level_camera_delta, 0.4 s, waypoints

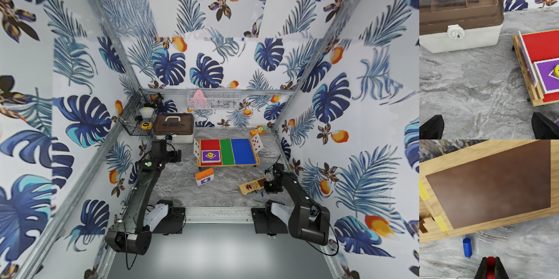R 397 857 253, -1 100 -1, 100 1 3, 9. L -215 629 408, 7 68 73, 99 0 -10, 89. Camera 899, 1 78 63, 100 -1 0

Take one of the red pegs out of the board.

R506523499502500498491 L500500500500500500501
